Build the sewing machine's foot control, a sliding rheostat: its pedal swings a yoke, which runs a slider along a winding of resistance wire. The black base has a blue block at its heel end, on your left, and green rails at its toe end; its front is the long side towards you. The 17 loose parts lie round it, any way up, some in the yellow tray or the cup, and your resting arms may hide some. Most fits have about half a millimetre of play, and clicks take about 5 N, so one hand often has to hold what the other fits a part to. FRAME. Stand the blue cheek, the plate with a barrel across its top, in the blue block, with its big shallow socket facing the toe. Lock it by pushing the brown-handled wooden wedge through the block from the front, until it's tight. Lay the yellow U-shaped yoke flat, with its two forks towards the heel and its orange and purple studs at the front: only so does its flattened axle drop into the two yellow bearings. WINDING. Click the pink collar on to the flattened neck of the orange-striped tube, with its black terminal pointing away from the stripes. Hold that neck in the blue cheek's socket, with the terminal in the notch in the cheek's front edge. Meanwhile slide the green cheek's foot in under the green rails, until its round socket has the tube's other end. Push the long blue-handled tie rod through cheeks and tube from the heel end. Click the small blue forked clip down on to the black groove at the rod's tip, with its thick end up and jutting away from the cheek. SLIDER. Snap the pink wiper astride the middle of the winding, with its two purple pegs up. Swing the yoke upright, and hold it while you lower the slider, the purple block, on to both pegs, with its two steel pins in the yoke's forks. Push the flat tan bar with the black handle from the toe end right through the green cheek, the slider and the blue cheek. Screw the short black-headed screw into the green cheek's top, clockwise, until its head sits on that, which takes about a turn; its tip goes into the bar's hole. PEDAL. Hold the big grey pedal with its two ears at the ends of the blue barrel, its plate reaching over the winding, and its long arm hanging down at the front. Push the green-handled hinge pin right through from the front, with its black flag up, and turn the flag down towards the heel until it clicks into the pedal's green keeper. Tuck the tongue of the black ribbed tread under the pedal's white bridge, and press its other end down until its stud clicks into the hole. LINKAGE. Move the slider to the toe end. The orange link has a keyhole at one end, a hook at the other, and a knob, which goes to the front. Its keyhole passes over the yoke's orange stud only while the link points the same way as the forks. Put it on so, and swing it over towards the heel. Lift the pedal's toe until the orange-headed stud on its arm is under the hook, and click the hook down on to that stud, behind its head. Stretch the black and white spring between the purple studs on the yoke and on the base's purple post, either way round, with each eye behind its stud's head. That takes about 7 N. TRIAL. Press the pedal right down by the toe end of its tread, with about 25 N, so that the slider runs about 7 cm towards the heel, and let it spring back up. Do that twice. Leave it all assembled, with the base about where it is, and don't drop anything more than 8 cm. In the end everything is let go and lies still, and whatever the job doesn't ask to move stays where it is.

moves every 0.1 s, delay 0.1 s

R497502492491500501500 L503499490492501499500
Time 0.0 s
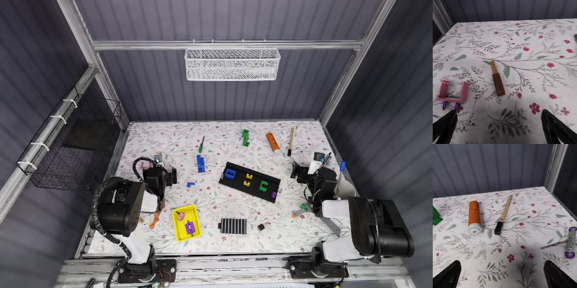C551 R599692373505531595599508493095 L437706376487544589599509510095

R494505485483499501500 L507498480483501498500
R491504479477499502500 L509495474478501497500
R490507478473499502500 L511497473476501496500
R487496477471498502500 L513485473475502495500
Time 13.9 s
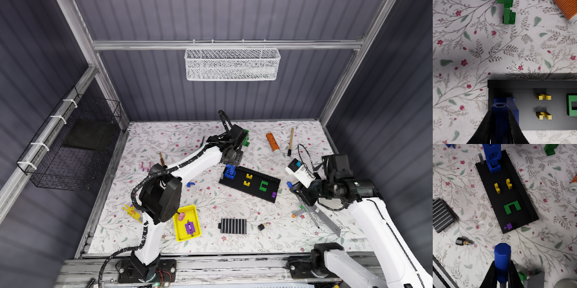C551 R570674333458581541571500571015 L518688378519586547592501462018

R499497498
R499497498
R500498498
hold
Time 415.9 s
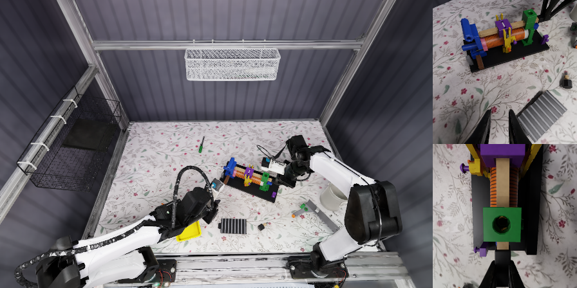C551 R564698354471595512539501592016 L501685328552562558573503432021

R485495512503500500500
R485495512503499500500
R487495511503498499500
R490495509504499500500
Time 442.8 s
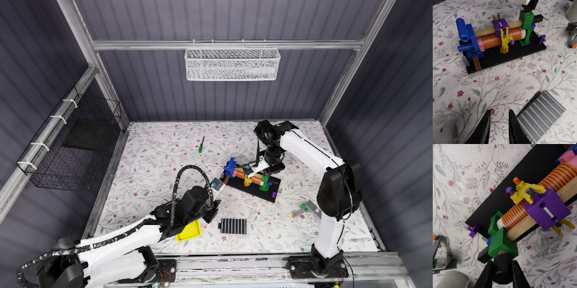C551 R553688358501600498464502593023 L502686328555562556571501430021

R500497500501500500495
R500497500501500500495
R500497500501500500495
R500497500501500500495
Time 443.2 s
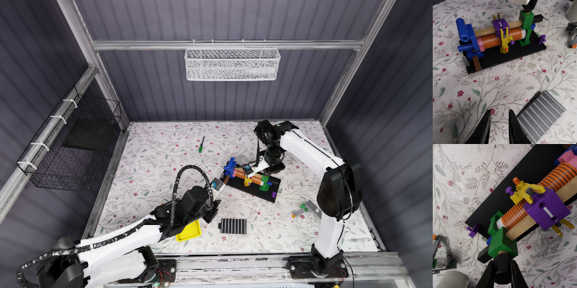C551 R553688358501600499464502593021 L502686328555562556571501430021

R500499500500500500508
hold
hold
hold
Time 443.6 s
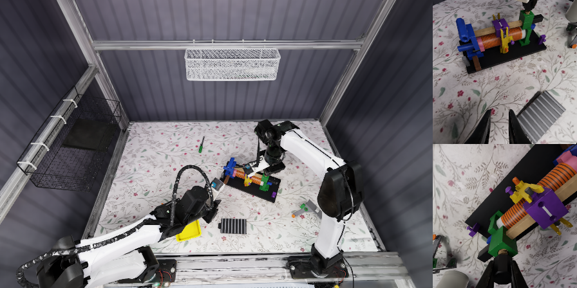C551 R553688358501600499464501593021 L502686328555562556571501430021

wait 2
R500501500500520500500
R500501500500540500500
R500501500500556500500
R500501500500565500500
R500501500500570500500
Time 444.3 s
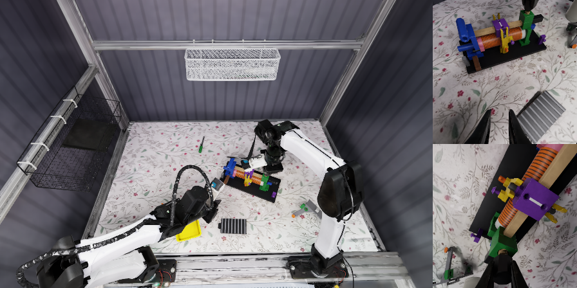C551 R553688358501600499497501600021 L502686328555562556571501430021

R500501500500572500500
R500501500500573500500
R500501500500574500500
R500501500500574500500
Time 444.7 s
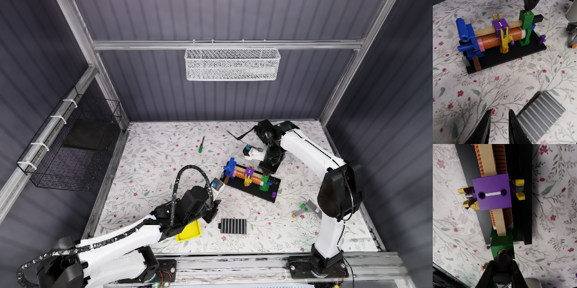C551 R554688358501600499559500580021 L502686328555562556571501430021

R500501500500574500500
R500501500500574500500
R500501500500575500500
R500501500500575500500
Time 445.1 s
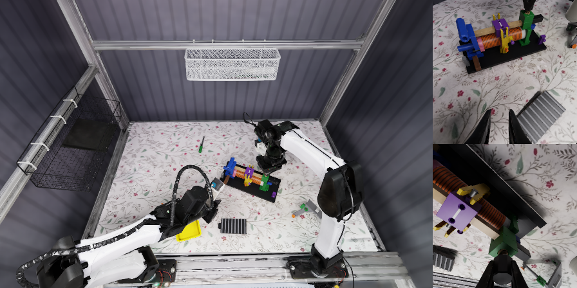C551 R554688358500600499597500524021 L502686328555562556571501430021

R500501500500575500500
R500501500500574500500
R500501500500574499500
R500501500500574499500
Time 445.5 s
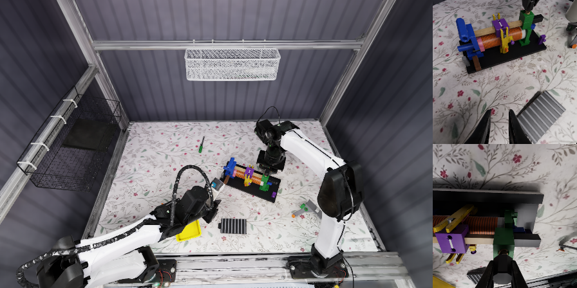C551 R554688358500600499590500456021 L502686328555562556571501430021

R501501500500575499500
R501501501500575500500
R500501501500575500500
R500501500500554500500
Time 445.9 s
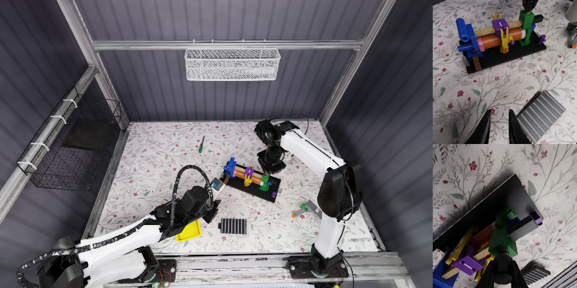C551 R554688357500600499540499408021 L502686328555562556571501430021

R500501500500534500500
R500501500500518500500
R500501500500510500500
R500501500500506500500
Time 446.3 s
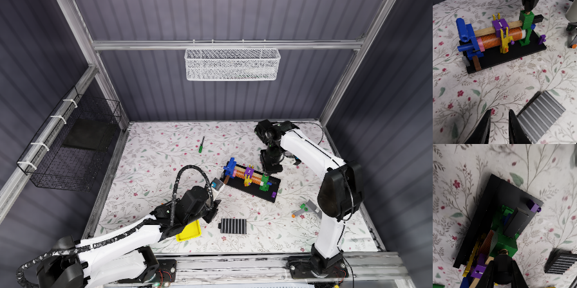C551 R553688357500600499506499400021 L502686328555562556571501430021

hold
hold
hold
hold
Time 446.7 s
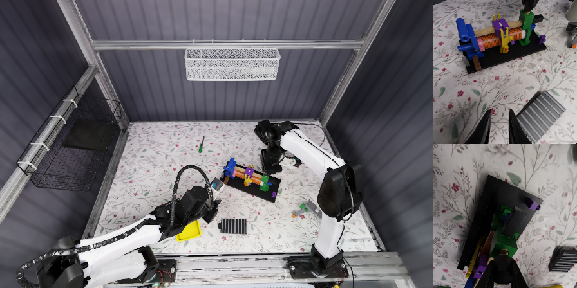C551 R553688357500600499501499400021 L502686328555562556571501430021

hold
R500500500
R500500500500498500514
R500500500500499500512
R501500500500499499506
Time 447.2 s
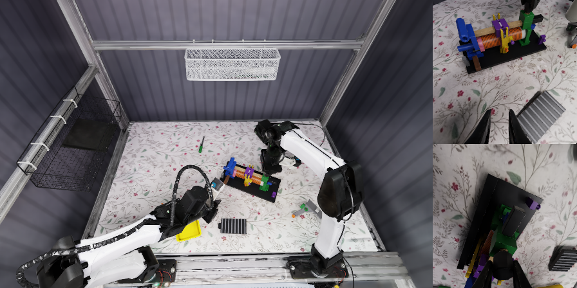C551 R553688357499600499501499400029 L502686328555562556571501430021

hold
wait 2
R501500500500480499500
R501500500500461499500
R502500500500446499500
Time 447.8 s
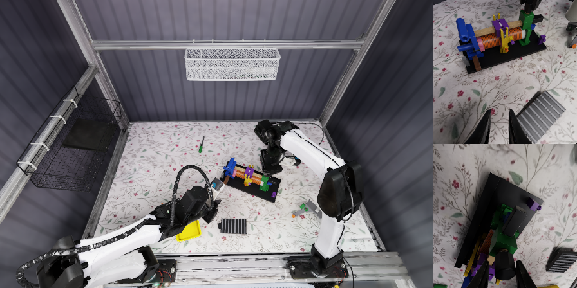C551 R553688357499600499510499401033 L502686328555562556571501430021

R502500501500438499500
R502500501500434499500
R501500500500431499500
R501500500500430499500
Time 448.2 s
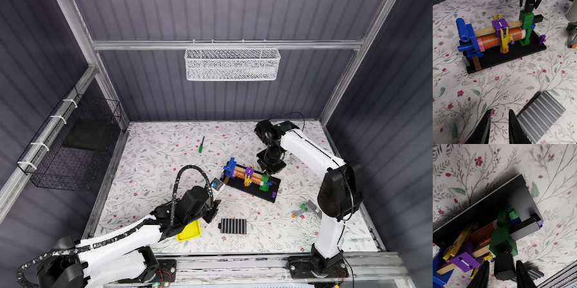C551 R553688357499600499562500422033 L502686328555562556571501430021

R501500500500430499500
R502500500500430499500
R502500500500430499500
R502500500500430499500
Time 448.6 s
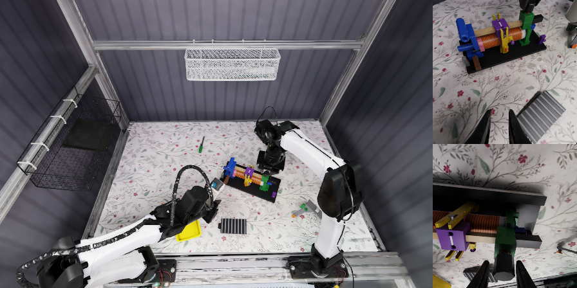C551 R554688358499600499597500477033 L502686328555562556571501430021

R501500500500430499500
R501500500500430499500
R501500500500430500500
R501500500499449500500
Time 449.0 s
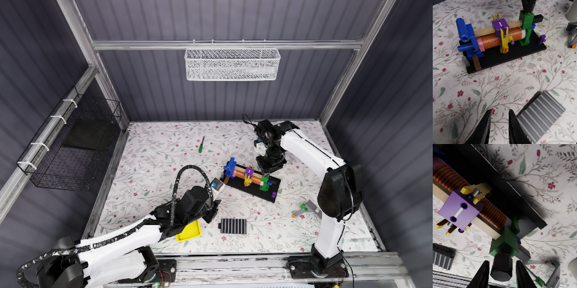C551 R554688358500600499590501543033 L502686328555562556571501430021

R501500500499468500500
R500500500500483500495
R499500500500492500495
R499500500500496500495
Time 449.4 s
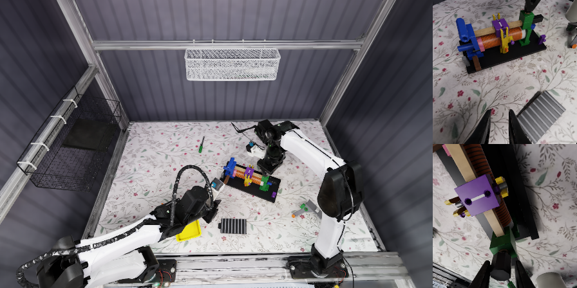C551 R554688358500600499571501570030 L502686328555562556571501430021

R499500500500498500495
R500500501500499500495
R500500501500500500495
R499500500500501500495
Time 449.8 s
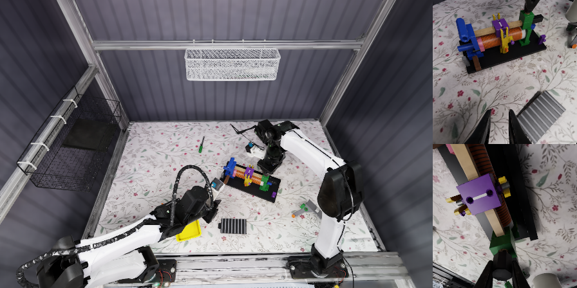C551 R554688358501600499569501573023 L502686328555562556571501430021

R499500500500501500495
R500500501500501500495
R500500501500501500495
R500500501500501500508
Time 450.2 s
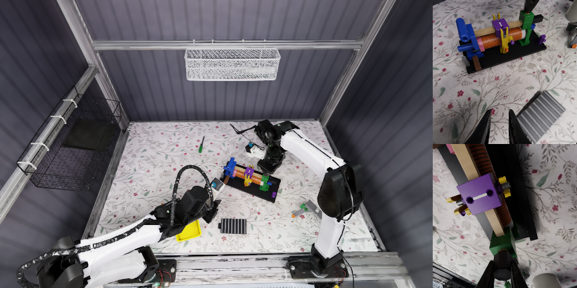C551 R554688358501600499569501573021 L502686328555562556571501430021

R499501500
R499502500
R500502500500521500500
R500502501500541500500
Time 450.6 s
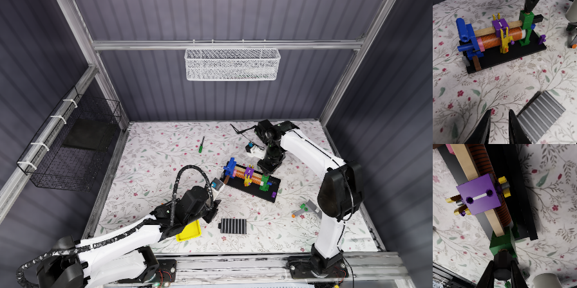C551 R554688358501600499570501571021 L502686328555562556571501430021

R500502501500558500500
R500502500500566500500
R500502500500570500500
R499502500500572500500
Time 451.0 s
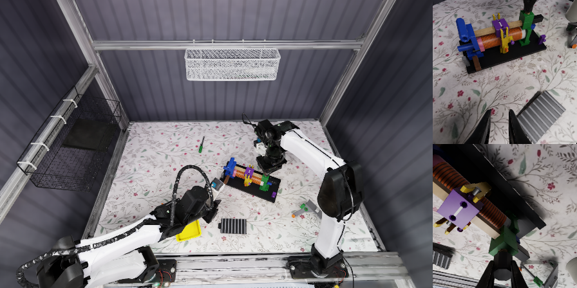C551 R554688358500600499596500529021 L502686328555562556571501430021

R499502500500574500500
R499502500500575500500
R500502500500575500500
R500502500500575500500
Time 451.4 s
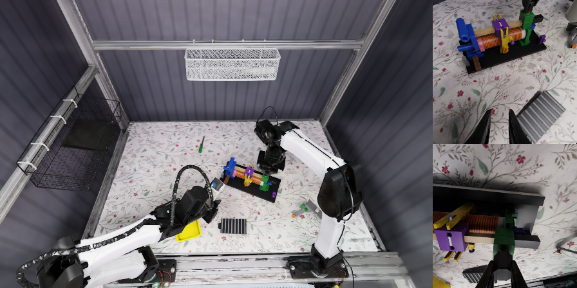C551 R554688358500600499592500461021 L502686328555562556571501430021

R500502500500575500500
R500501500500575500500
R500501500500555500500
R500500500500534500500
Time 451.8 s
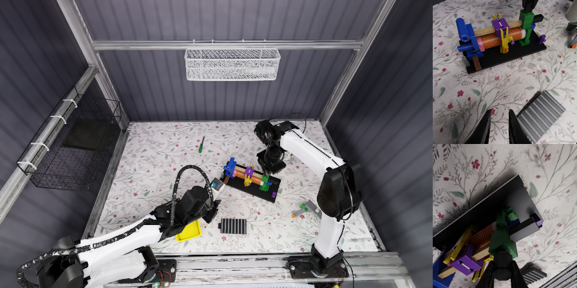C551 R554688357500600499546499411021 L502686328555562556571501430021

R500500499500518500500
R500500499500509500500
R500500500500505500500
R500499500500503500500
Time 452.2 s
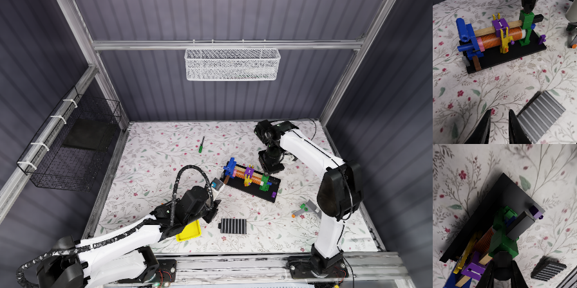C551 R554688357500600499527499404021 L502686328555562556571501430021

hold
hold
hold
hold
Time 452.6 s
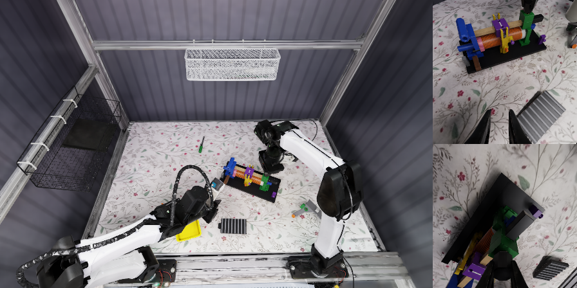C551 R554688357500600499524499403021 L502686328555562556571501430021

R500500500
hold
R500500500500499500514
R500500499500499500512
R500500500500499500507
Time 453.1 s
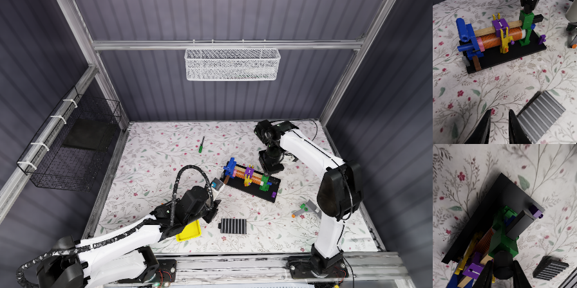C551 R554688357500600499524499403029 L502686328555562556571501430021

hold
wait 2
R500500500500480500500
R500500500500461500500
R500500500500446501500
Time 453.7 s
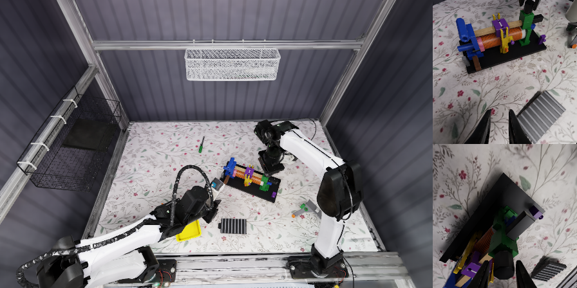C551 R554688357500600499532499405033 L502686328555562556571501430021

R500500500500438501500
R500500500500433500500
R500500500500431500500
R500500500500430500500
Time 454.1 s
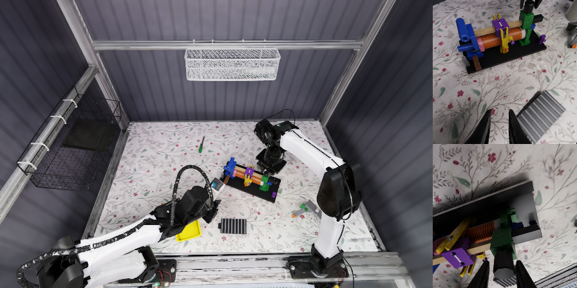C551 R554688358500600498578499438033 L502686328555562556571501430021

R501500500500430500500
R501500500500429500500
R500500500500429501500
R500500500500429501500
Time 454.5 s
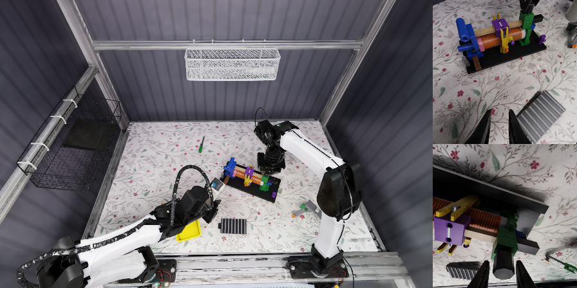C551 R554688358500600498600500500033 L502686328555562556571501430021

R500500500500429501500
R500500500500429501500
R500500501500429501500
R500500501501449500500
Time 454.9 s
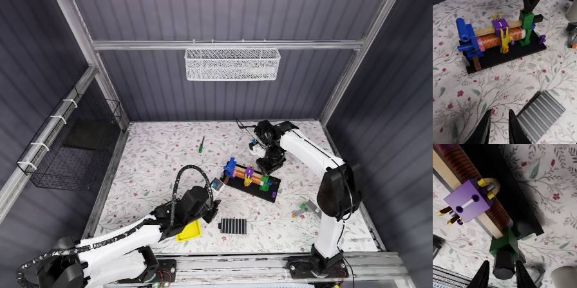C551 R554688358501600498578501562033 L502686328555562556571501430021

R500500501501468500500
R500500501501484500495
R500500501501492500495
R500500501501496500495
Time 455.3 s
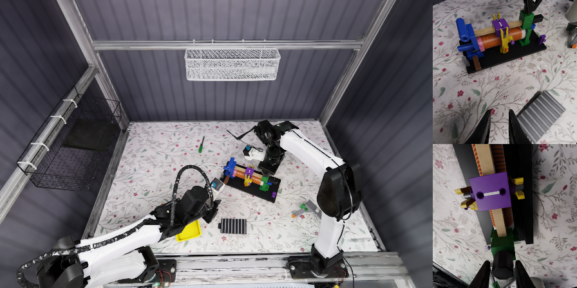C551 R554688358501600498554501584030 L502686328555562556571501430021

R500500501501498500495
R500500501501499501495
R500500501501500501495
R499500501500500501495
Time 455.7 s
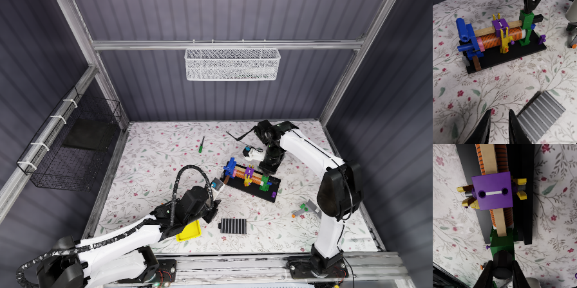C551 R554688358502600498551501586023 L502686328555562556571501430021

R499500500500500500495
R499500499500500500495
R500500499500501500495
R500500500500501500508
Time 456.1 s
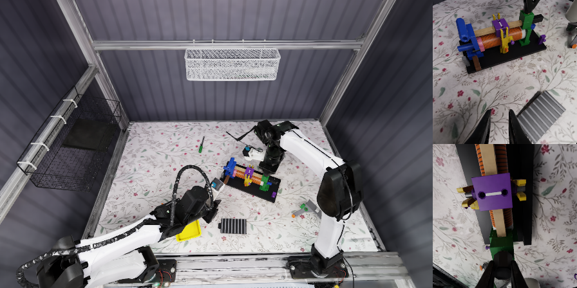C551 R554688359501600499551501586021 L502686328555562556571501430021

R500501500
R500502500
R500502500500515500500
R500502500500530500500
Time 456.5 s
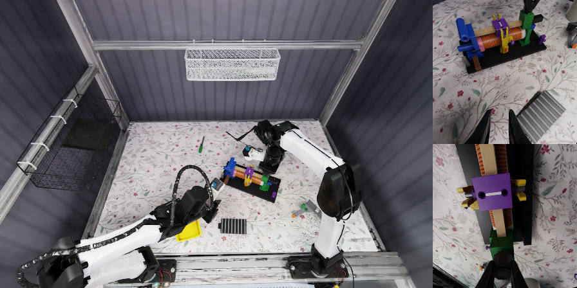C551 R554688359501600499552500586021 L502686328555562556571501430021

R500502500500542500500
R500502500500548500500
R500502500500551500500
R499502499500553500500
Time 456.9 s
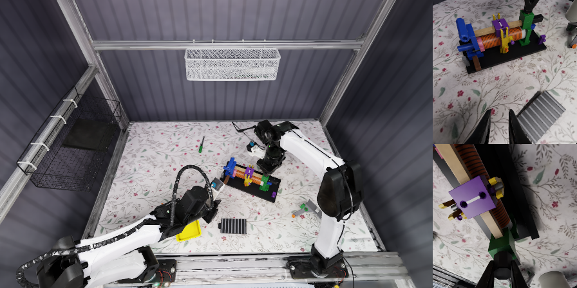C551 R554688358501600499578500562021 L502686328555562556571501430021

R499501499500554500500
R500501500500554500500
R500501500500555500500
R500501500500555500500
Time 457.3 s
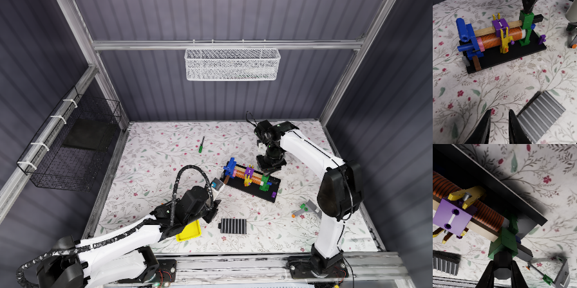C551 R554689358501600499599499517021 L502686328555562556571501430021

R499501500500555500500
R500501500500554500500
R500501500500554500500
R500500500500554500500
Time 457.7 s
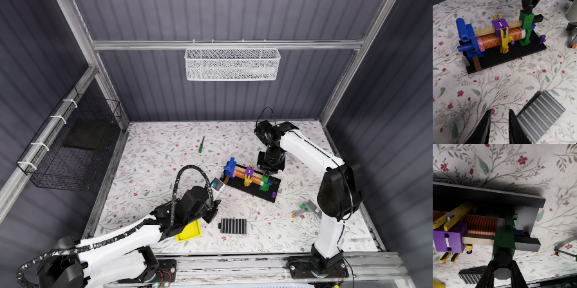C551 R554689358501600499594499467021 L502686328555562556571501430021

R500500500500555500500
R500500500500555500500
R500500500500555500500
R500500500500555500500
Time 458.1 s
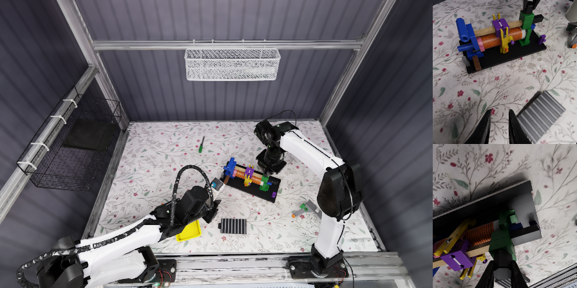C551 R554689357500600499566499425021 L502686328555562556571501430021

R500500500500540500500
R499499500500526500500
R500499500500514500500
R500499500500508500500
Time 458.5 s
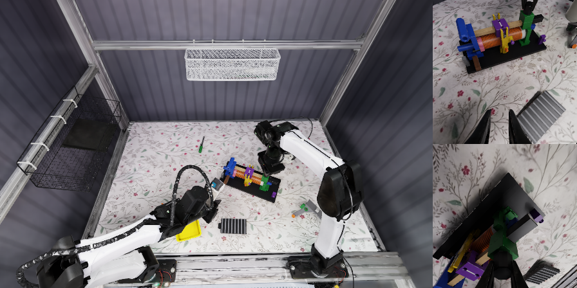C551 R554689357500600499535499407021 L502686328555562556571501430021

R500499500500505500500
R500499500500504500500
hold
hold
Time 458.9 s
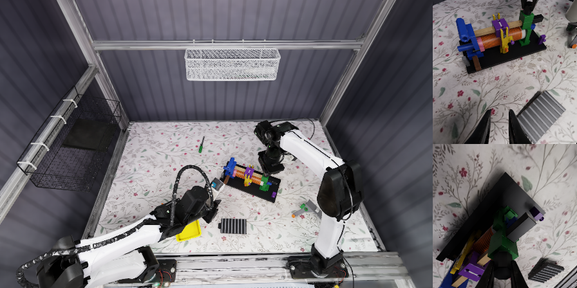C551 R554689357500600499531499405021 L502686328555562556571501430021

hold
hold
R500500500500500499490
R499500499
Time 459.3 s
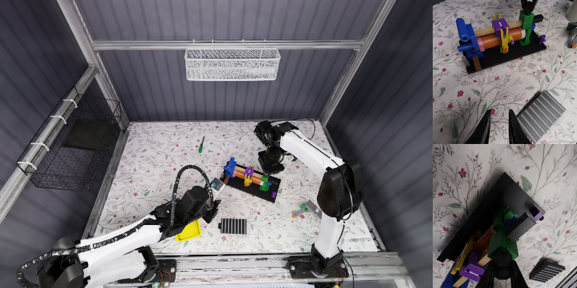C551 R554689357500600499530499405021 L502686328555562556571501430021

R500500500499500499516
R501500500499500499517
R501500500499499499512
hold
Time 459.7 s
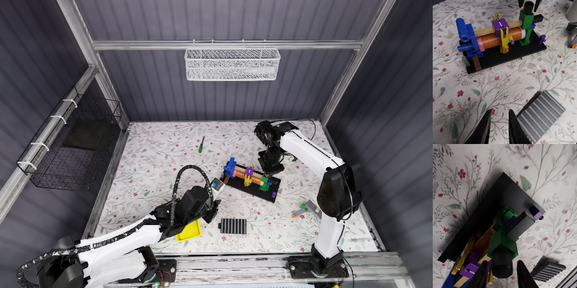C551 R554689357500600499528499404036 L502686328555562556571501430021

hold
hold
R506489495498494496500
R512477489496489493500
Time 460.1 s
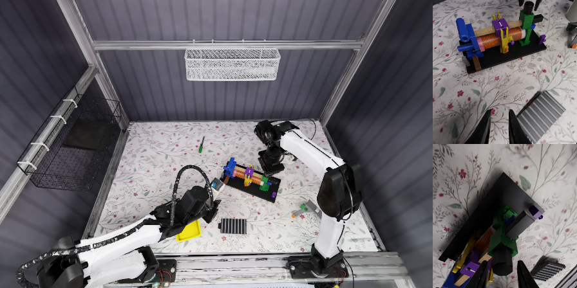C551 R554688357500600498529498404036 L502686328555562556571501430021

R518474485497483489500
R522480482497478486500
R525491478497475484500
R525494478498473484500
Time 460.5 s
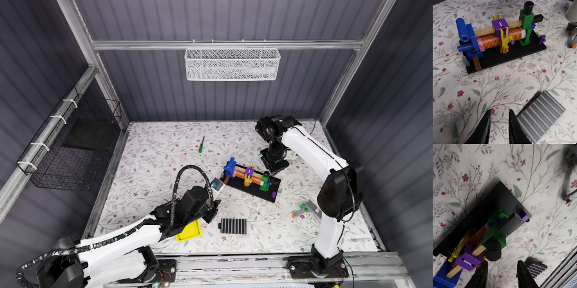C551 R557682355508600497542494409036 L502686328555562556571501430021

R527500477498473484500
R527504478498473484500
R526508480497473484500
R525509482498473484500
